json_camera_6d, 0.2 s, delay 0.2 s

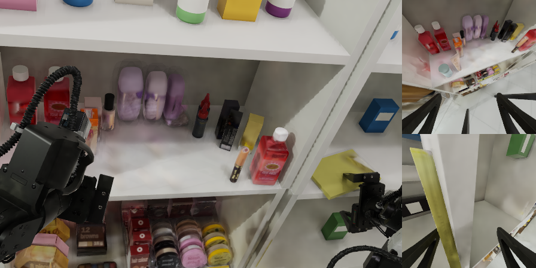R 359 149 1051, -34 -18 92, -2 98 18, 94. L -199 70 659, 0 -10 100, 97 26 2, 94. Camera 703, 21 -73 -66
{"right": {"position": [0.359, 0.149, 1.051], "rotation": [0.940, -0.039, 0.340, -0.025, 0.983, 0.181], "gripper": 0.094}, "left": {"position": [-0.199, 0.070, 0.659], "rotation": [0.259, -0.961, -0.093, 0.966, 0.258, 0.022], "gripper": 0.094}}

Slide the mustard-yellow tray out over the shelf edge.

{"right": {"position": [0.359, 0.159, 1.054], "rotation": [0.941, -0.015, 0.337, -0.033, 0.990, 0.136], "gripper": 0.094}, "left": {"position": [-0.199, 0.070, 0.659], "rotation": [0.259, -0.961, -0.094, 0.966, 0.258, 0.022], "gripper": 0.094}}
